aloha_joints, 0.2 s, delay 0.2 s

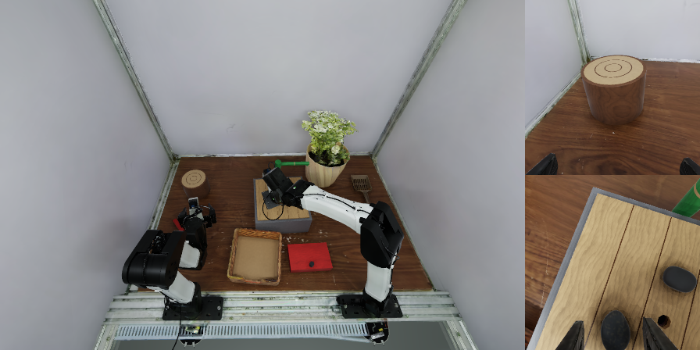R joints 46 110 90 -35 14 19, 373 26 148, 54 23 -81, 38 -92 0, 49. L joints -3 90 9 69 -19 1, 349 339 108, 94 26 -21, 24 -97 -9, 94. Camera -121 62 873, 65 0 -76, -1 -100 -1
[-0.053, 1.578, 0.153, 1.207, -0.323, 0.013, 1.00, 0.795, 1.926, 1.568, -0.611, 0.239, 0.329, 0.52]

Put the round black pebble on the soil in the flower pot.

[-0.053, 1.578, 0.153, 1.207, -0.323, 0.013, 1.00, 0.801, 1.928, 1.531, -0.587, 0.246, 0.344, 0.53]
